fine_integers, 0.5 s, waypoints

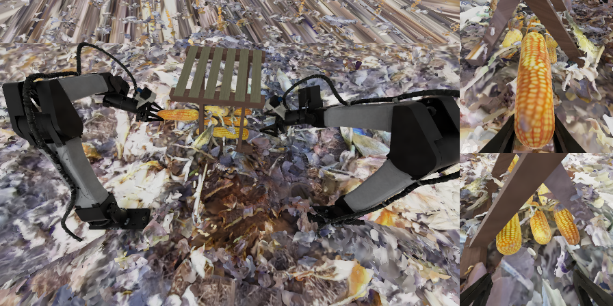R 373 -160 85, 26 81 -53, 95 -31 -1, 92. L 414 288 84, 1 -84 -54, -100 -1 0, 41. Camera -34 -1 621, 44 -1 -90, -1 -100 1
37321,-15962,8498,-18945,-13717,-10368,9200,41409,28841,8380,16256,-16030,8894,4121

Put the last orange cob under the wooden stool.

37333,-15971,8487,-18972,-13717,-10359,9240,44636,16756,6503,14334,-16225,8617,0
